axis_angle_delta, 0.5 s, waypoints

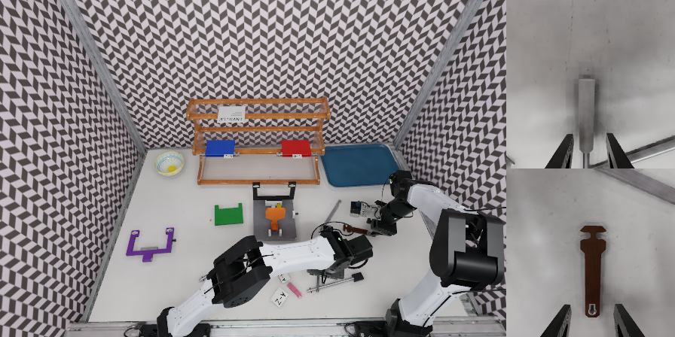R 309 -321 43, 6 25 -97, 96 -27 -1, 42. L 181 -133 27, 22 -4 -97, -20 -98 -1, 32. Camera -104 64 875, 64 1 -77, -1 -100 -2

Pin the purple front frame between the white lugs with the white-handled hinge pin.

right position: 0.0 0.0 0.0; gripper: 4.2
left position: 0.1 0.4 -0.6; rotation: 0.67 -0.22 -0.71 1.1; gripper: 3.2
